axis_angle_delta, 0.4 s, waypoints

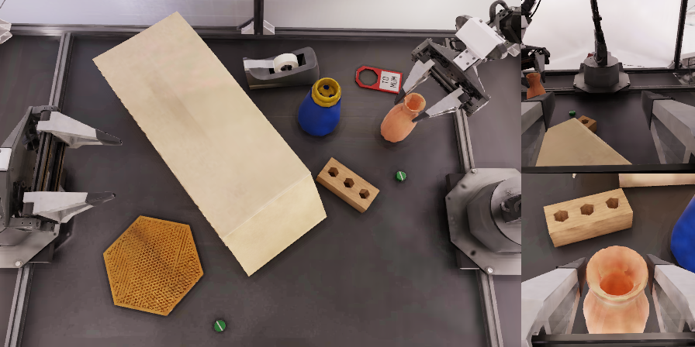R 188 -280 124, -55 71 -44, 80 60 -2, 41. L 0 177 317, -1 -100 5, -100 1 -1, 61. Camera -148 -5 773, 30 0 -95, 1 -100 1

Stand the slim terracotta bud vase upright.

right position: 0.2 0.3 -0.7; rotation: 0.28 -0.91 0.29 0.9; gripper: 0.0
left position: 0.0 0.0 0.0
